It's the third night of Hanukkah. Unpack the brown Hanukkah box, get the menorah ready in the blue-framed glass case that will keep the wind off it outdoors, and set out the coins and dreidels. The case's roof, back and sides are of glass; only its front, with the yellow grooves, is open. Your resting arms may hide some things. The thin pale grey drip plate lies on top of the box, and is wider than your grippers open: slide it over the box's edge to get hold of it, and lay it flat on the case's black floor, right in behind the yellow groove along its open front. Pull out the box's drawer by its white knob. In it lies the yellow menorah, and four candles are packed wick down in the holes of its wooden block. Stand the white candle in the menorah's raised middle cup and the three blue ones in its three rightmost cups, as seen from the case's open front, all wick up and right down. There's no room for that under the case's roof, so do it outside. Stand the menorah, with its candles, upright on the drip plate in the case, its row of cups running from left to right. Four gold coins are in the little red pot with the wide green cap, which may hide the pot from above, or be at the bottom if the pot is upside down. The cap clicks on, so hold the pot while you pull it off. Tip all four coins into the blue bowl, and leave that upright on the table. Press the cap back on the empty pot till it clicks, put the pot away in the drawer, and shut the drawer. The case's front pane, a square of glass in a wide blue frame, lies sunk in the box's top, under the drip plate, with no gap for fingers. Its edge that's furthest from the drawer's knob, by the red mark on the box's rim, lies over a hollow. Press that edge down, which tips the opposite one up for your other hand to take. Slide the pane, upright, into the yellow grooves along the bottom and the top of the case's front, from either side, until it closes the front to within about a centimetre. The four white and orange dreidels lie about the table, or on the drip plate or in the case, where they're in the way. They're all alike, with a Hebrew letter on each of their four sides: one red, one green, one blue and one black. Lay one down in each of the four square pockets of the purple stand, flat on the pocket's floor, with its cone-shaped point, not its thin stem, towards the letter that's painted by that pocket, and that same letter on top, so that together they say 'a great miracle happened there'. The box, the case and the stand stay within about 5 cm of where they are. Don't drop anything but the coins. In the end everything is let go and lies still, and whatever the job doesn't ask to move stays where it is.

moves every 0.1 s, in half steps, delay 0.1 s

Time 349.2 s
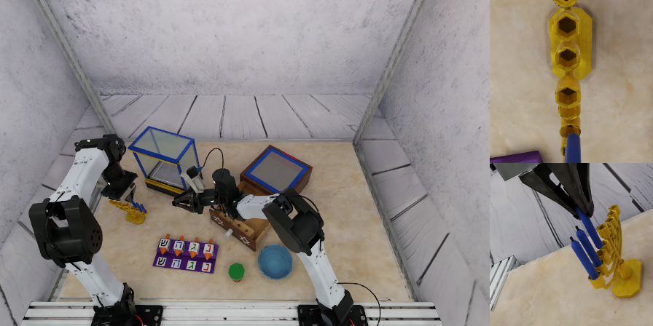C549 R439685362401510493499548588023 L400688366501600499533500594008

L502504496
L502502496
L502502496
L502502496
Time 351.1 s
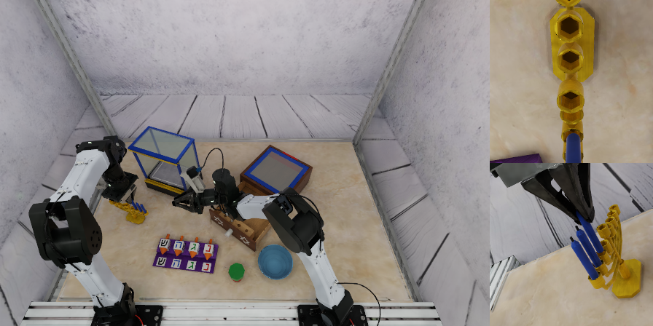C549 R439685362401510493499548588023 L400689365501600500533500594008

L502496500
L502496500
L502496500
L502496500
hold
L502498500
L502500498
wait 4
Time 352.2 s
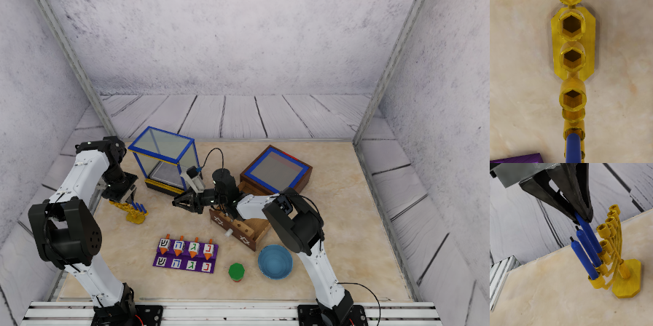C549 R439685362401510493499548588023 L400689365501600500533500594008

hold
L502502500
L502504500
L502506500
L500508500
L500506502
L500506502
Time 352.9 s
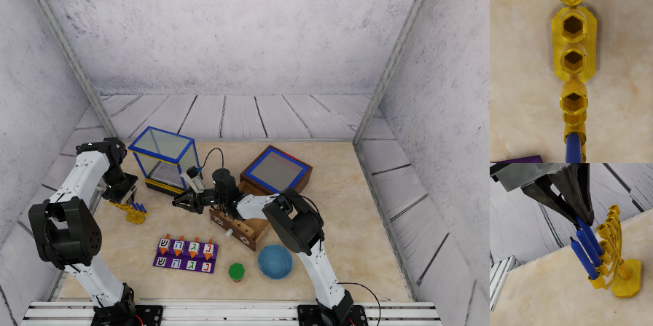C549 R439685362401510493499548588023 L400690365501600500533500594008

L500504500
hold
hold
hold
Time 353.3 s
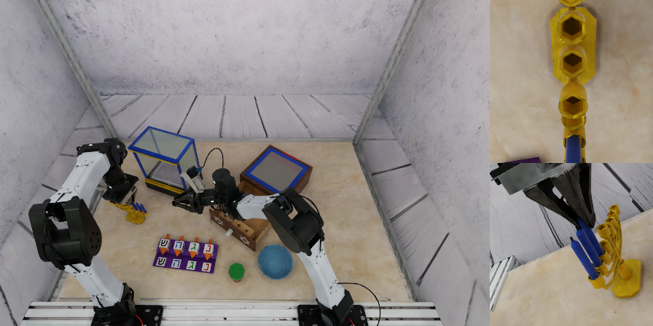C549 R439685362401510493499548588023 L400691365501600500533500594008

hold
R550500499515486483500 L502502500
R598500498532470468500 L502506500
R642490495545456455500 L502508500
R664466487555446452500 L500510500
R668464465557436450500 L500506500
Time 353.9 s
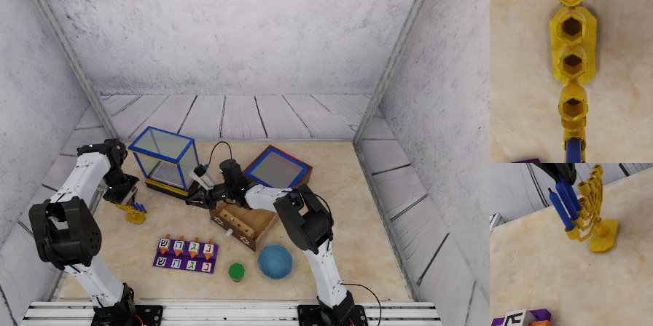C549 R454686369405530489499533594023 L400692365501600500533500594008

R678490440552430440500
R698508429550424431500 L500500500500500500510
R720508432551422425500 L500500500500500500510
R731516439551424421500 L500492500500500500507
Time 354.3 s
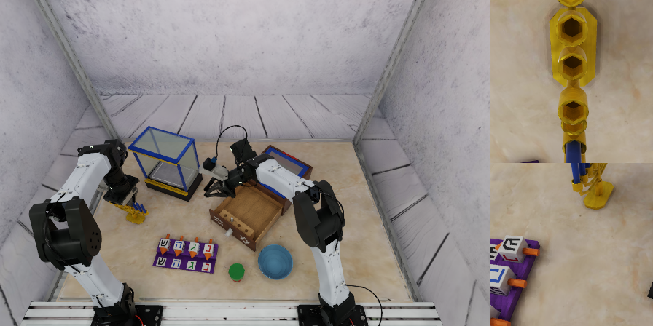C549 R470682369417552481483508598023 L400692365501600500533500594017

R728530437547424417500 L500482500
R659562421524436432500 L500460500
R580586413505452454500 L500436500
R527566422494468474500 L508422493508502493532
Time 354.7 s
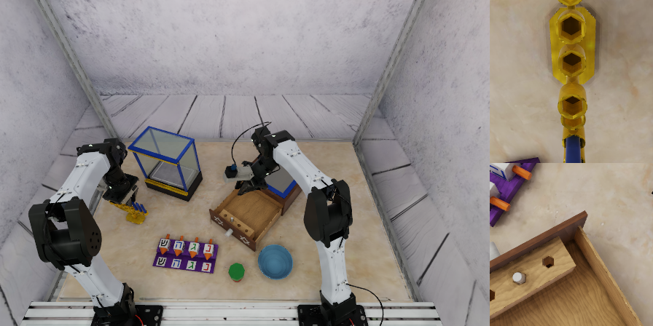C549 R495687367443579479459495591023 L400688366501600502533498594017

R508534443493480486500 L517424481511506487532
R504496472500490498500 L543430455534516468518
R505490480 L566428442559526452500
R505488478 L584428434578536439500
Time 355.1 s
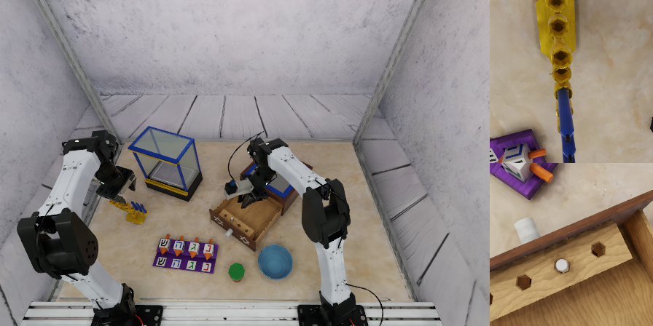C549 R496692363449582474453499588023 L404677359512598516536481591049

R504488476 L593422452592542434500
R506488476 L598422470598546431500
R506488474494496498500 L601420475600548431500
R506488474494496498500 L602412469604550429500
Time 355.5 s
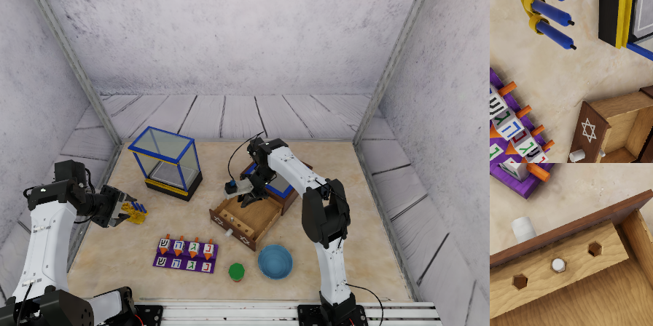C549 R495692363449582475453498588023 L416669346545574550533435568049

R506488474494496500500 L600400463608550431500
R506488474494496500500 L600394459606550433500
R506488474494498500500 L597390458604548437500
R506488474494498500500 L594404490579538455500
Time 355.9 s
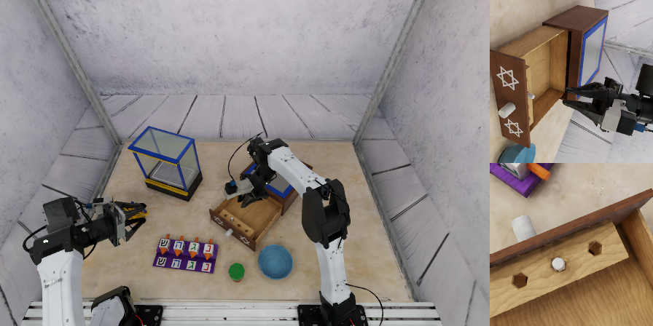C549 R496693363449582475453498588023 L430662338571527565514404525049

R506488474494498500500 L592414520556530470500
R506488474494498500500 L572428527539522481500
R506488474494498500500 L546438525527510486500
R506488474494498500500 L512440523523496490500
